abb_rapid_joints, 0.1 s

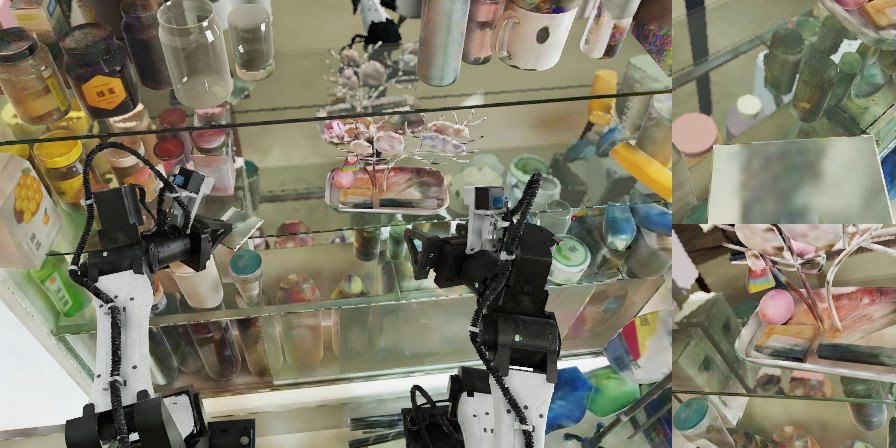R joints -13 21 44 -42 -35 9, 193 -175 390, 88 39 -27, 29 -90 -33, 92. L joints 11 54 48 -37 49 25, 271 156 336, 62 -64 -45, -65 -74 16, 13. Camera -311 6 1058, 62 -4 -78, -7 -100 -1
T_ROB_R: MoveAbsJ [-12.9,21.2,44.1,-42.4,-34.9,8.5], vmax, fine, tool0;
T_ROB_R: g_MoveTo 92.5;
T_ROB_L: MoveAbsJ [11.5,54.4,48.2,-37.0,48.8,25.0], vmax, fine, tool0;
T_ROB_L: g_MoveTo 13.4;

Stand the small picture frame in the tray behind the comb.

T_ROB_R: MoveAbsJ [-13.3,18.5,40.4,-35.9,-43.4,18.1], vmax, fine, tool0;
T_ROB_R: g_MoveTo 93.4;
T_ROB_L: MoveAbsJ [6.1,53.2,47.1,-28.8,55.2,12.2], vmax, fine, tool0;
T_ROB_L: g_MoveTo 0.0;
